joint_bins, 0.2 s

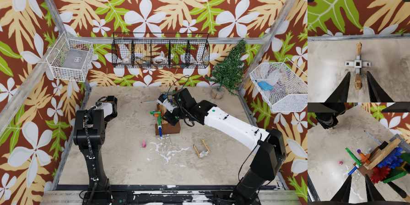R joints 41 98 87 -36 -5 -7, 343 20 212, 43 50 -75, 77 -63 1, 31. L joints 2 119 79 -42 -45 -84, 395 433 50, 7 71 -70, 100 -7 2, 33. Camera -125 85 874, 64 -1 -77, -1 -100 0

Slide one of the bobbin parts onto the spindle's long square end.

128 128 128 128 128 128 89 128 128 128 128 128 128 93
